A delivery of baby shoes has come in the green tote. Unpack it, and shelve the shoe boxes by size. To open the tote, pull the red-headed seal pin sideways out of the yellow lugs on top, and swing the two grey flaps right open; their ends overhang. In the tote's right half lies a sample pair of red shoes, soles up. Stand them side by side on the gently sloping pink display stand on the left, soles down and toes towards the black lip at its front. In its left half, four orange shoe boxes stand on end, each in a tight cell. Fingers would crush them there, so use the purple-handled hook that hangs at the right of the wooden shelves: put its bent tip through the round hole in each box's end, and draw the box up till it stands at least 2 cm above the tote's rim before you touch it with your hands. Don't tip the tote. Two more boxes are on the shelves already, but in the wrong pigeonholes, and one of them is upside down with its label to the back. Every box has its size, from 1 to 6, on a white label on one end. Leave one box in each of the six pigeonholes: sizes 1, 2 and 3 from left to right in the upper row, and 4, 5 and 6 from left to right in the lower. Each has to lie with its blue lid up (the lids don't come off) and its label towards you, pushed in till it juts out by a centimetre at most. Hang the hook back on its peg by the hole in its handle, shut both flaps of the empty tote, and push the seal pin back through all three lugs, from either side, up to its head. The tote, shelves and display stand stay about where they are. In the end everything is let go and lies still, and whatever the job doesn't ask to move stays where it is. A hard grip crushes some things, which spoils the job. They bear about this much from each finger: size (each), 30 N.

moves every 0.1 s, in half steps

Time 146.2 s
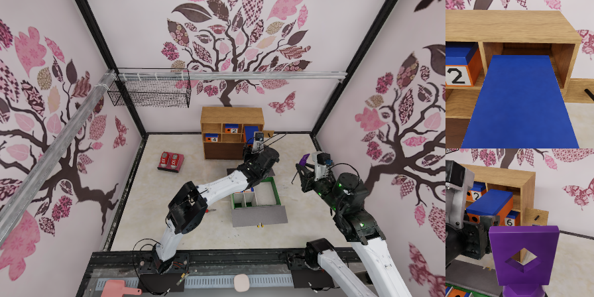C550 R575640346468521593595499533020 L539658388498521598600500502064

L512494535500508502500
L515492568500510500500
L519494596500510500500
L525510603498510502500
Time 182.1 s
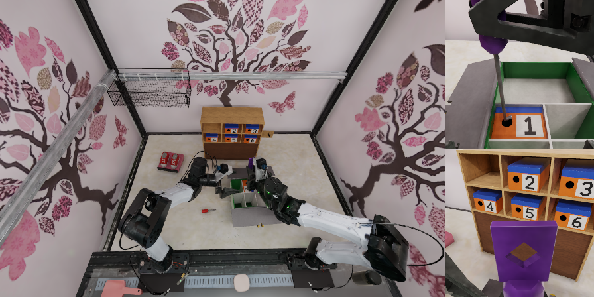C550 R532663360467516593594500533020 L521682351597521507507500400093

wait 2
R500504502502502500500
R501506504504502501500
R501512504
R503512504
R503512504
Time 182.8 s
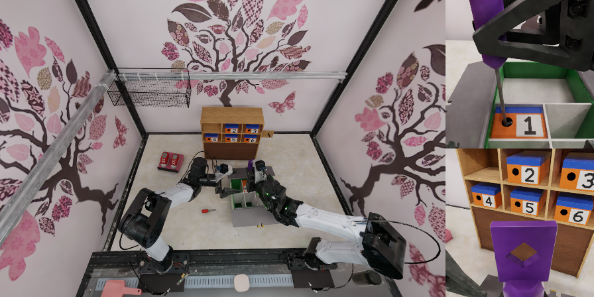C550 R532667360467516593594500533020 L521682351597521507507500400093

R503516504502500500500
R503508504
hold
R503496495
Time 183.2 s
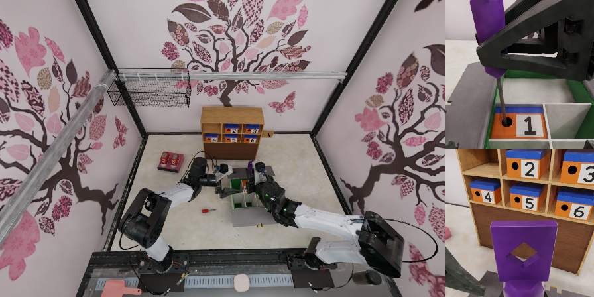C550 R532669360467516593594500533020 L521682351597521507507500400093

R504498489502502500500
R506494485
R505492481500500500500
R508494485
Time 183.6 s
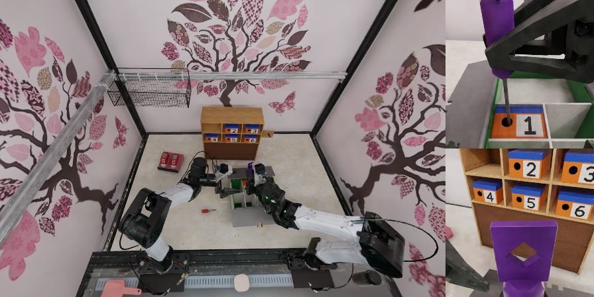C550 R532669358467516593594500533020 L521682351597521507507500400093

R509494492
R510492496
R510490500497502496500
R510472500497500494500
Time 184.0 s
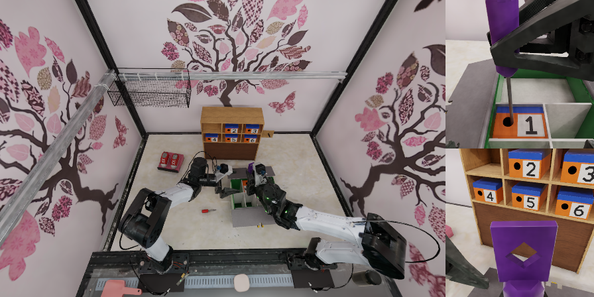C550 R532669357467516593594500533020 L521682351597521507507500400093

R510450500497500494500
R506424501
R504404501
R505408503502500502500
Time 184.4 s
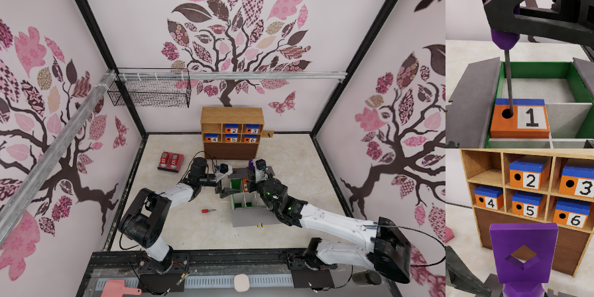C550 R532661357468518593594498533020 L521682351597521507507500400093

R507412503505500505500
R508438501505500505500
R508454501505500505500
R508460501505500505500
